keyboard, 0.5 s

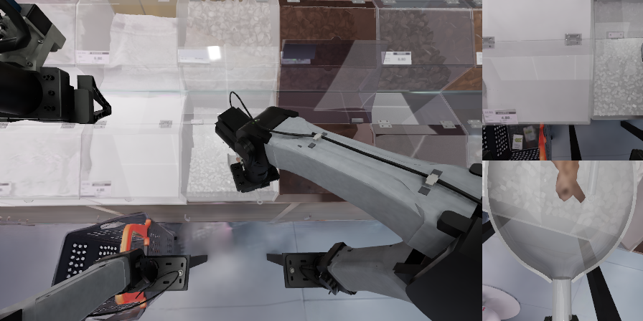R 37 482 161, -1 100 0, 96 1 30, 12. L -278 256 221, -1 88 48, 100 2 0, 92. Camera 671, 2 90 43, 100 -2 0

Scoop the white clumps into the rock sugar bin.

R> d124 r11 w4 i3 e6 j4 x12
